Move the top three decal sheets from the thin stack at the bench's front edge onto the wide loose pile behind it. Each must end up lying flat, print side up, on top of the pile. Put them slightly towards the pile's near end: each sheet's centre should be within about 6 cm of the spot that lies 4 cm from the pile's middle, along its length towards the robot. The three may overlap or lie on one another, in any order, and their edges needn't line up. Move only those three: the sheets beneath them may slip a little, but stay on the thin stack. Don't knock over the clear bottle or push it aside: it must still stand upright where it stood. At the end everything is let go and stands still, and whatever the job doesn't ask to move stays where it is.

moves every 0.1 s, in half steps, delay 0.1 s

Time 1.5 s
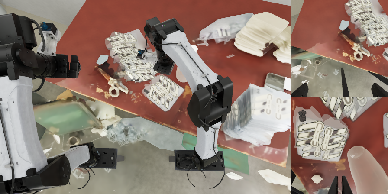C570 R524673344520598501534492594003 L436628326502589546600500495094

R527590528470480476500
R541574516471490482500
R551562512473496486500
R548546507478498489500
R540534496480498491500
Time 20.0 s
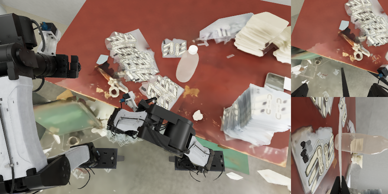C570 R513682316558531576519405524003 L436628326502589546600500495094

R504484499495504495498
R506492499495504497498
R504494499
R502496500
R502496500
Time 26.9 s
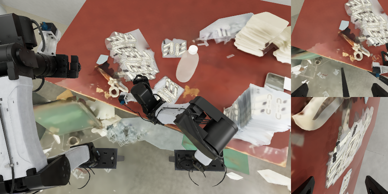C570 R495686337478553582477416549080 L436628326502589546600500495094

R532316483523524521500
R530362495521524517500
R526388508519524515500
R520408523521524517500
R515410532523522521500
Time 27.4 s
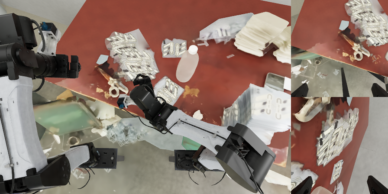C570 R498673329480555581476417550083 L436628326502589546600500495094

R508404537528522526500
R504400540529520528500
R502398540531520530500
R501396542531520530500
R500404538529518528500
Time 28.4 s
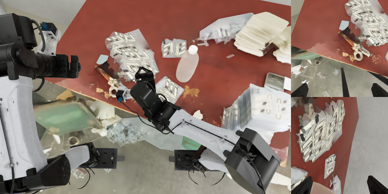C570 R499661333483543589489410542083 L436628326502589546600500495094

R496498503
hold
R500508498
R500510498
R500510498
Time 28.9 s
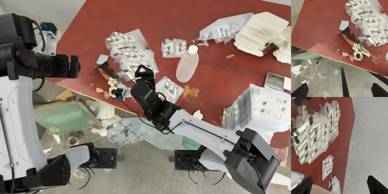C570 R499660334482541589491409540083 L436628326502589546600500495094

R502510498
R502510498
R500510498
R499510496
R499510496
R499510496
R500508498
R500506498
R500506498
R500506498
R500504498
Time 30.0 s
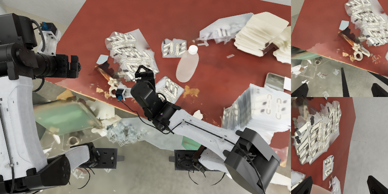C570 R499661334482542589491409541083 L436628326502589546600500495094

hold
hold
hold
hold
hold
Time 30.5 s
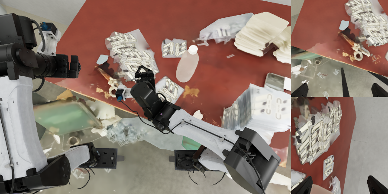C570 R499661334482542589490409541083 L436628326502589546600500495094

done
